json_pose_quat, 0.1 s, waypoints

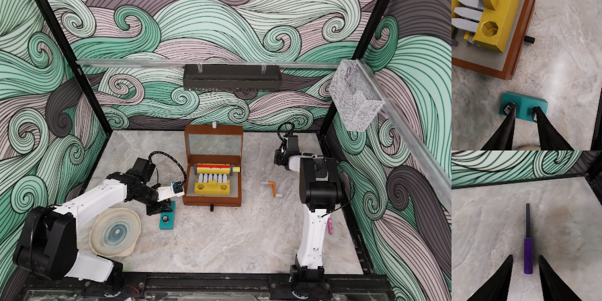R 538 -331 45, 69 -10 -72, -14 -99 0, 38. L 250 155 95, 14 -46 -87, -96 -26 -1, 33. Camera -172 -52 900, 66 0 -75, 0 -100 1
{"right": {"position": [0.538, -0.331, 0.045], "rotation": [0.027, 0.924, -0.066, 0.375], "gripper": 0.038}, "left": {"position": [0.250, 0.155, 0.095], "rotation": [0.147, 0.768, -0.589, 0.203], "gripper": 0.033}}

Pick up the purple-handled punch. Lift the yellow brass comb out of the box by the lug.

{"right": {"position": [0.539, -0.331, 0.046], "rotation": [0.026, 0.925, -0.070, 0.372]}, "left": {"position": [0.261, 0.134, 0.108], "rotation": [0.165, 0.758, -0.598, 0.202]}}
